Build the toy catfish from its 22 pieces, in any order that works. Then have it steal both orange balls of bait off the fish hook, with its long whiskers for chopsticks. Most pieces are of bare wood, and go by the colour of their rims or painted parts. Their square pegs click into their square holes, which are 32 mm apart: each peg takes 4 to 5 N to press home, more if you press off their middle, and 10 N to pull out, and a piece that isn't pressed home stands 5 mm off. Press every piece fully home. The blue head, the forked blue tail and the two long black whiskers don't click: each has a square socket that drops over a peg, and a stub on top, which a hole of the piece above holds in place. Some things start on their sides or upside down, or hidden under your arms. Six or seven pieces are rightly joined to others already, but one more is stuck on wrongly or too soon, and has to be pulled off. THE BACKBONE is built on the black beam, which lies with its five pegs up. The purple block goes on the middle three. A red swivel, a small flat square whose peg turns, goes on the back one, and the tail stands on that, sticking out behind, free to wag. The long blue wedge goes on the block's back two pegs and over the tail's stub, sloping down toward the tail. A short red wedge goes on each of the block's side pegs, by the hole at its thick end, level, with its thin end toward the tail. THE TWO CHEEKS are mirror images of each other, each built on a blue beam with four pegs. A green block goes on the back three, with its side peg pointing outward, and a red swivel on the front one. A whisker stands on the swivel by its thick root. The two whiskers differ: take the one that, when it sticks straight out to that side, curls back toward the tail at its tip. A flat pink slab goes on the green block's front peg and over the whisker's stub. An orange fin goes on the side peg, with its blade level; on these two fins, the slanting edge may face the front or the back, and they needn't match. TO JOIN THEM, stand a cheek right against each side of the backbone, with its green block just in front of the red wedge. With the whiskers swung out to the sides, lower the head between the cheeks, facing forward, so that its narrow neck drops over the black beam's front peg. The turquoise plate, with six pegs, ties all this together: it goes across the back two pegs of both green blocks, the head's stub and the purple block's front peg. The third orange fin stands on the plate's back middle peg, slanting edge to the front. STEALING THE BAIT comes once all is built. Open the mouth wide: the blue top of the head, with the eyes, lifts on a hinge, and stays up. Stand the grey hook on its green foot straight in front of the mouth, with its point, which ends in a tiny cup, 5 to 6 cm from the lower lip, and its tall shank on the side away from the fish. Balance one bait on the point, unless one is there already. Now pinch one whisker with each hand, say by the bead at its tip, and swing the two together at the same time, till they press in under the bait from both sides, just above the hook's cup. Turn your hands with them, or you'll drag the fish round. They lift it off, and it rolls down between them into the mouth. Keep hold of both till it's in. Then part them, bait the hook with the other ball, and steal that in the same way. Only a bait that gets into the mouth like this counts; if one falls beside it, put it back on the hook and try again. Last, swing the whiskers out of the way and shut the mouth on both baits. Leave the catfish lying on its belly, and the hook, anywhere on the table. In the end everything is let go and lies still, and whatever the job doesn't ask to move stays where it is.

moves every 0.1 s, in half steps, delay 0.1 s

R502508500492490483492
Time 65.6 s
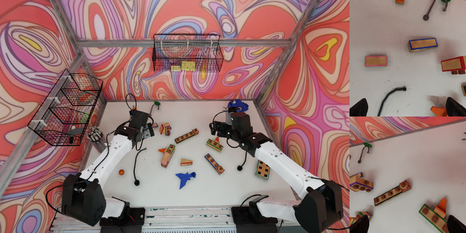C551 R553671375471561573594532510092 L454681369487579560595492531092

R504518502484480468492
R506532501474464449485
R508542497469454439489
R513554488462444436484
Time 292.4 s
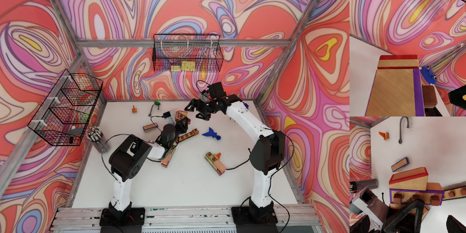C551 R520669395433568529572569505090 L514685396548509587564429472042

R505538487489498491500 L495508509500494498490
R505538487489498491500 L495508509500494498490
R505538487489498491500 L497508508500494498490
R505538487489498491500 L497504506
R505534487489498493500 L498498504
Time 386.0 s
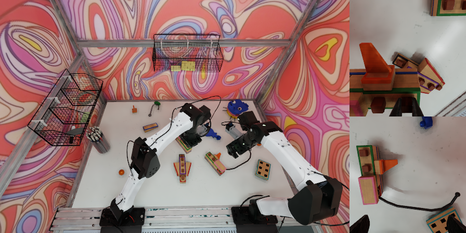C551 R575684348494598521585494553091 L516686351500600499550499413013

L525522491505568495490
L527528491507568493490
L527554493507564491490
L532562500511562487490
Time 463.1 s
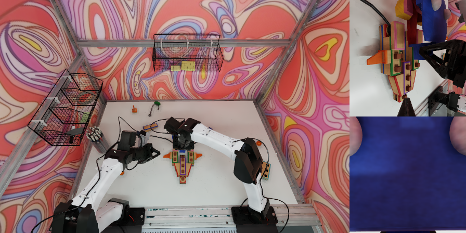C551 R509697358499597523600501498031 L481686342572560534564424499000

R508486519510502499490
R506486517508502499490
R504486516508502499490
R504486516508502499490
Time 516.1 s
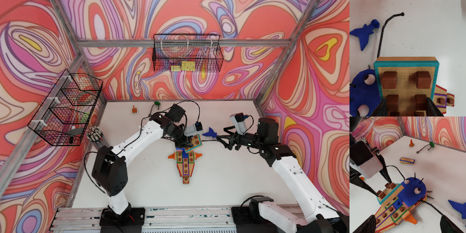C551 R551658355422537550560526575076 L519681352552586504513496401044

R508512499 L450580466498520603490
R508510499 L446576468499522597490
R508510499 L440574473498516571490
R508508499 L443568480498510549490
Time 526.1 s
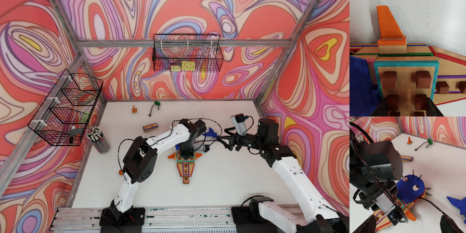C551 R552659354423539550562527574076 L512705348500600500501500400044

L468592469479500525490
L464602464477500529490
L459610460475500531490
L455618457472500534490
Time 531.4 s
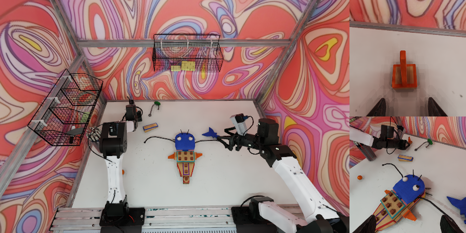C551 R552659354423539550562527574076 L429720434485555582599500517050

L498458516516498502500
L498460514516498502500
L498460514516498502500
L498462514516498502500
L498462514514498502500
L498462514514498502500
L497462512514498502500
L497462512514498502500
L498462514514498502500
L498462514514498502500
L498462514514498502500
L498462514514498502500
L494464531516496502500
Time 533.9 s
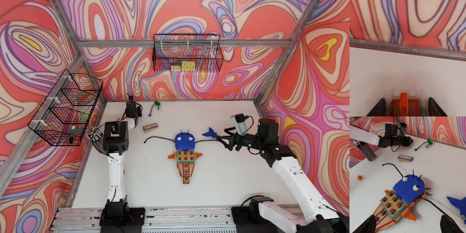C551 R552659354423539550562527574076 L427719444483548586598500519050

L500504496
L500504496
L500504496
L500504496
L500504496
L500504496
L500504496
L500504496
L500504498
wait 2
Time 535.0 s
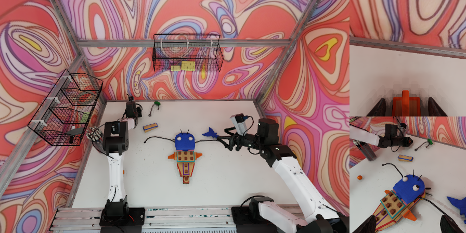C551 R552659354423539550562527574076 L427719444483549586598500519050

hold
L502500500
L500500498
hold
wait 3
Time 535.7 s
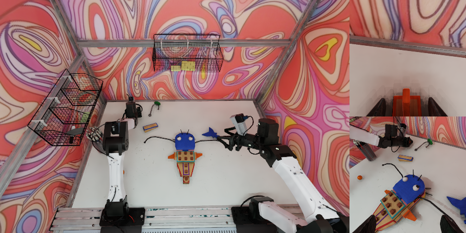C551 R552659354423539550562527574076 L427720444483549585598500519050

L502496502
L502496502
L502496502
L502494502
L502494502
L502496502
L502496502
L502494502
L502496502
L502496502500500500460
L502496502500500500460
L502494502500500500468
L502494502500500500471
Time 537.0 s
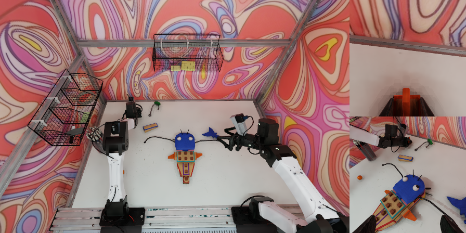C551 R552659354423539550562527574076 L427720444483550585598500519030

L502494502500500500471
L502494502500500500471
L501454506504500502490
L501414510508500501490
L507406475504512502490
L513400442502524504490
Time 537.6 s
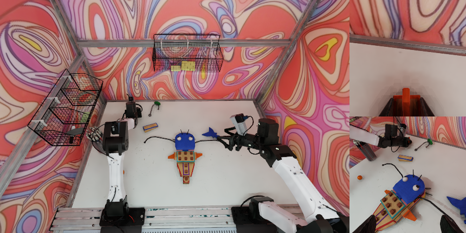C551 R552659354423539550562527574076 L427719442483551584598501519030

L522412395502542504490
L529434370500556504490
L537456355504566504490
L548462355510570503490
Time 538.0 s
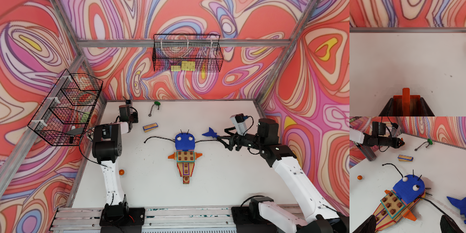C551 R552659354423539550562527574076 L428714420500558581600502499030

L554458359518572500490
L558452362524572499490
L553450385528564497490
L549456402530556497490
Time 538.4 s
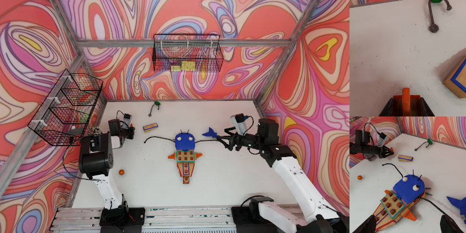C551 R552659354423539550562527574076 L433714392528557577595498467030

L541480437526544497490
L535504458520534496490
L526510485516524498490
L518516498514516498490
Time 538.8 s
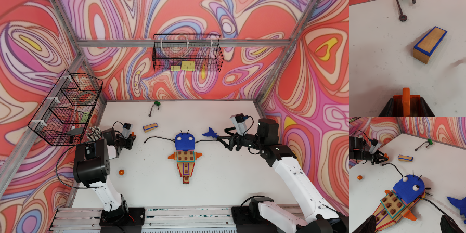C551 R552659354423539550562527574076 L436716384539553576590499455030

L512518503510510499490
L510516503510508499490
L509502505510506499490
L507494505510506499490
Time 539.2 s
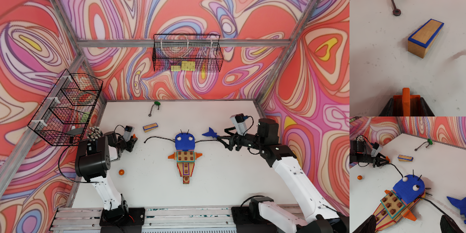C551 R552659354423539550562527574076 L437720384540551576588500453030

L506492503506504497490
L508494501506504497490
L508496499504504498490
L508496499504504498490
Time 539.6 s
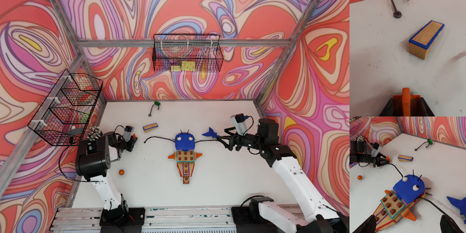C551 R552659354423539550562527574076 L437720385540550577588501453030

L508496499504504498490
L508496499504504498490
L508496499504504498490
L508496499504504498490
L508496499504504498490
L508498499502504498490
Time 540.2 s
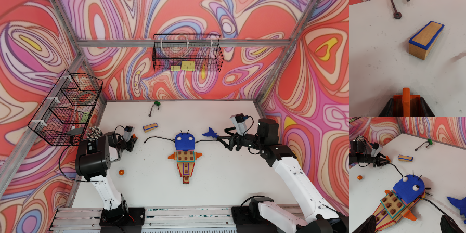C551 R552659354423539550562527574076 L437720385540550577588501453030

L508498499
L508498499
L508498499502504496517
L508498499502504496517
L506498499502504498515
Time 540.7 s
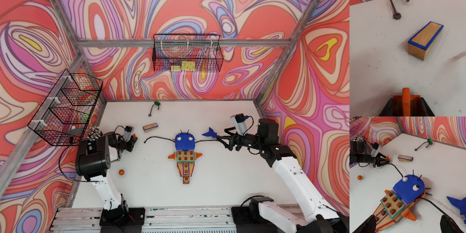C551 R552659354423539550562527574076 L437719385541550577588501453045

L504498500
L504498500
L504498500
L494480485
L484462470504502500500
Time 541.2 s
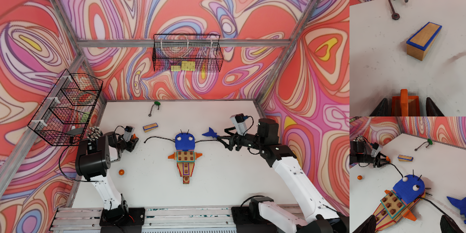C551 R552659354423539550562527574076 L438719384542549576588500452045

L478448468491490491500
L479434478478482482500
L491448491456470469500
L496468498439458461500
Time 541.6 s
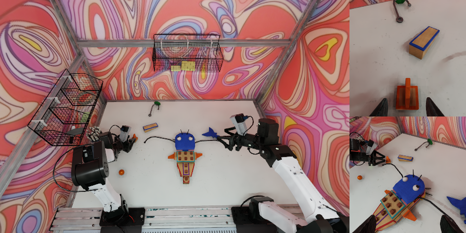C551 R552659354423539550562527574076 L435711381540551576590493457045

L498486498425446458500
L503496492416440457500
L506504485413434462500
L502510482409428466500
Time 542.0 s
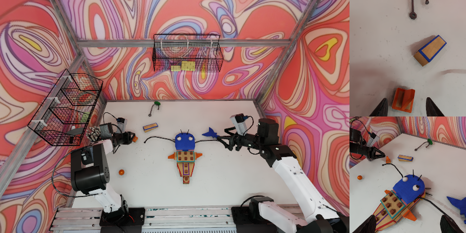C551 R552659354423539550562527574076 L435707384535567565593465486045

L499512478408424474500
L497514476409422478500
L497512470410418486505
L496506466413416494505
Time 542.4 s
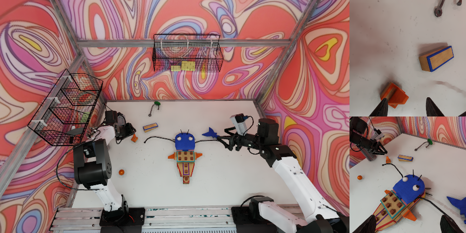C551 R552659354423539550562527574076 L436706386526585547585457531047

L496502464416414504500
L495500460417412512500
L493504459424416519500
L489508455429420526500
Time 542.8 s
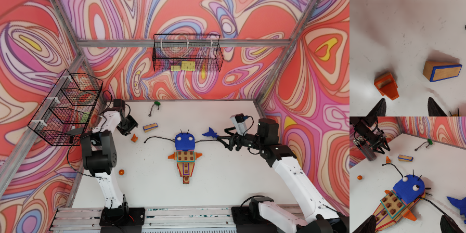C551 R552659354423539550562527574076 L438704390513596524565473571050

L486532445444440523500
L483550440458462519500
L483540444471478513500
L487524459479488512500
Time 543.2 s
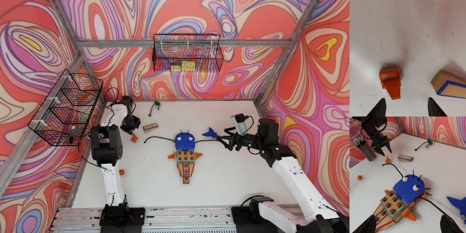C551 R552659354423539550562527574076 L438709386505600507550492586050

L489510471485492512500
L489506473487494510500
L489506473487496510500
L491506475487496510500
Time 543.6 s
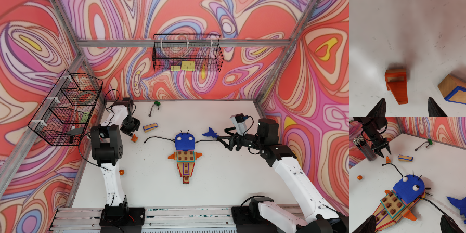C551 R552659354423539550562527574076 L438710386504600506548493587050

L491506475487496510500
L491506475487496510500
L491506475487496510500
L491506475487498510500
L491506475487498508500
L491506475489498507500
L493504475489498507500
L495522474487498510500
L495534474489498509500
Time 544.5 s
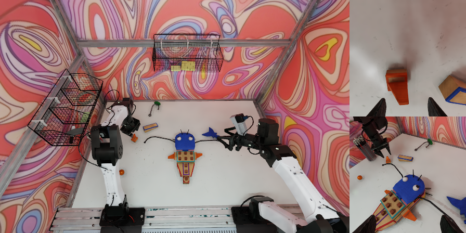C551 R552659354423539550562527574076 L438711386503600506547493588050

L493536477489498509500
L492536481489496509500
L492530487491498509500
L492528485491498509500
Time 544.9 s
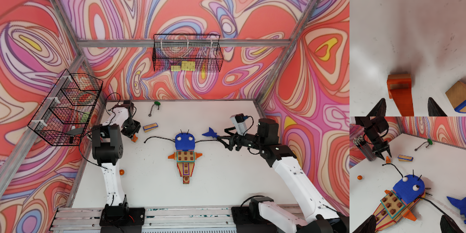C551 R552659354423539550562527574076 L438715385503600505547494588050

L492528481491498509500
L492522481491498509500
L490520481491498509500
L490520483491498509500
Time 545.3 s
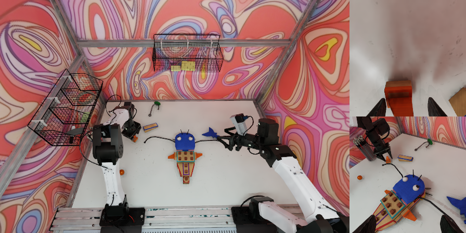C551 R552659354423539550562527574076 L438718385503600505547494588050

L492524481491498509500
L492522481491498509500
L492520481491498509500
L492512483491498509500
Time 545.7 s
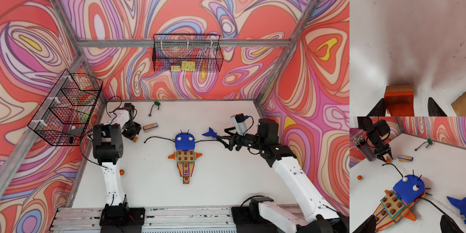C551 R552659354423539550562527574076 L438720385503600505547494588050

L492506483491498509500
L492506481489498507500
L491506479489498507500
L491506479489498509500
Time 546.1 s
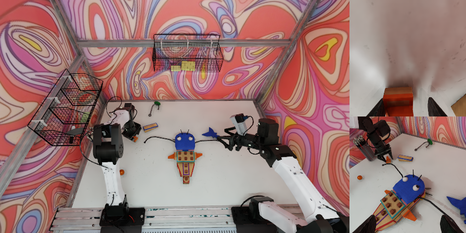C551 R552659354423539550562527574076 L438720385503600505547494588050

L494504481489498509500
L494504481489498509500
L492504481489498509500
L492502481491498509500
L492502481491498509500
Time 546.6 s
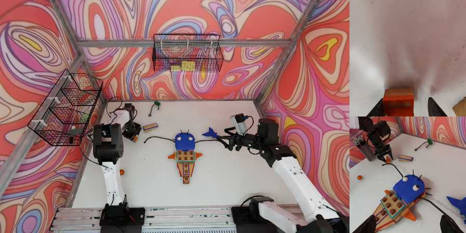C551 R552659354423539550562527574076 L438721385502600505548495588050

L492502481491498509500
L496502480491498507500
L498502482491500507500
L498502482491500507500
L498502482491500507500
L498502482491500507500
L498502482491500507500
L498502482491498507500
L494502485493498507500
L495500491495498505500
L495500493
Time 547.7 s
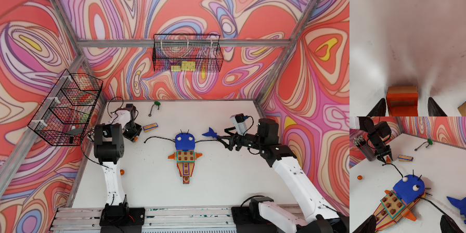C551 R552659354423539550562527574076 L438721384500600502548498588050

L495500495
L496498496
L498500496
L498498496
L498498496
L498498496
L498498496
L498498496
L496498496
L498498498
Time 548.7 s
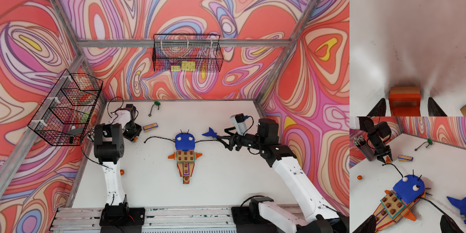C551 R552659354423539550562527574076 L438721383500600501548499588050

hold
hold
hold
hold
L498498502500500500460
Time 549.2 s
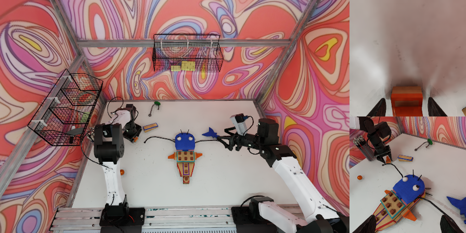C551 R552659354423539550562527574076 L438721383500600501547500588050

L498498502500500500460
L498498502500500500468
L500498502500500500471
L500498502502500500470
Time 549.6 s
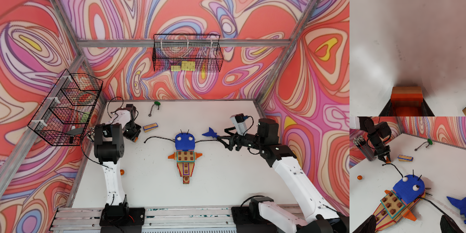C551 R552659354423539550562527574076 L438721383500600500547500588030

L498498502502500500471
L499462508506500499490
L499426512510500501490
L511388505510510501490
L523360493508522501490
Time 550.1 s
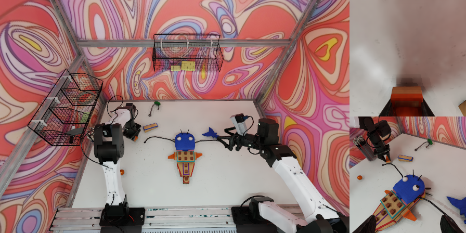C551 R552659354423539550562527574076 L438717384499600501547499588030

L551348470506548501490
L573350451504570502490
L586390429498588502490
L590426423496598502490
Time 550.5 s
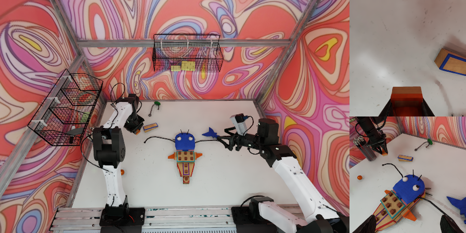C551 R552659354423539550562527574076 L448697381500600504570497572030

L588454425496602502490
L584470430498604502490
L583474438500606502490
L584472444502606502490
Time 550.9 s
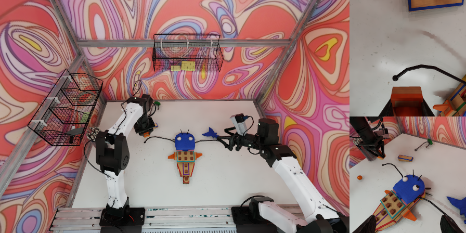C551 R552659354423539550562527574076 L464693370500600501596500528030

L584472446504606500490
L582472446504604500490
L583468450506604499490
L585464454510604497490
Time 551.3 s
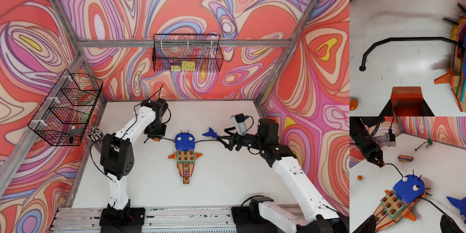C551 R552659354423539550562527574076 L480691361499600500595500470030

L587470456508606497490
L588476460506606497490
L588474460506606497490
L590480459504604498490
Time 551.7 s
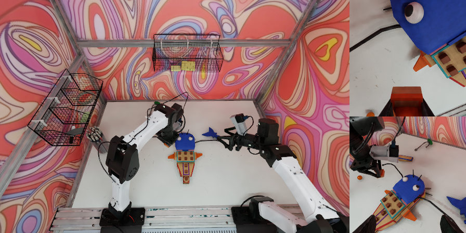C551 R552659354423539550562527574076 L493689354500600501572501430030

L590490457500604500490
L589498455500604500490
L584514458500598500490
L576528461500592498490
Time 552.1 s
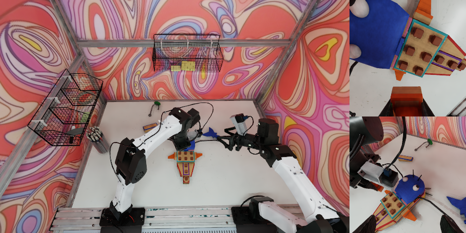C551 R552659354423539550562527574076 L507689347500600501528501404030

L548542478500564496490
L528550495501538494490
L512540503501518494490
L507526507501508494490
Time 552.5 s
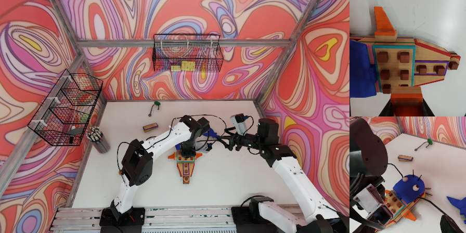C551 R552659354423539550562527574076 L512696343497600499503499400030

L511508509503506492490
L509504507501504494490
L504504504499504494490
L504504504
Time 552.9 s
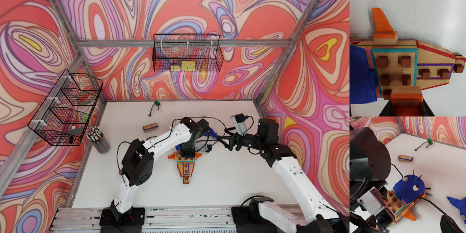C551 R552659354423539550562527574076 L512697344498600501501501400030

L504504504
L504504504
L504502502
L504502502
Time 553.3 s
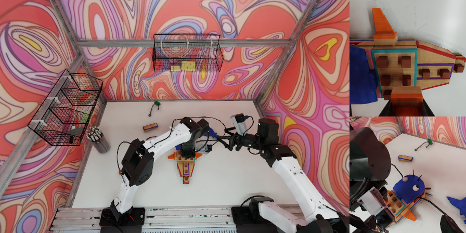C551 R552659354423539550562527574076 L513697344499600501501501400030

L502504502
hold
hold
hold
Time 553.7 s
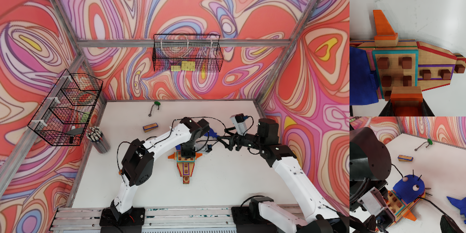C551 R552659354423539550562527574076 L513697344499600501500501400030

hold
hold
L504498500
L504496498
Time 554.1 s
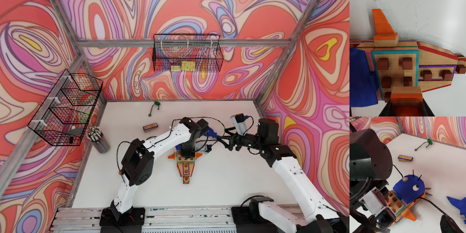C551 R552659354423539550562527574076 L513698344500600500500500400030

L504496498
L502496498
L500496498
L500494498
L500500498
L500506498
L500508498
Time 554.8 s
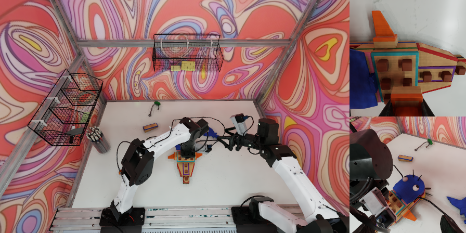C551 R552659354423539550562527574076 L513699344500600500500500400030

L500510500
L500508502502498496490
L500508502
hold
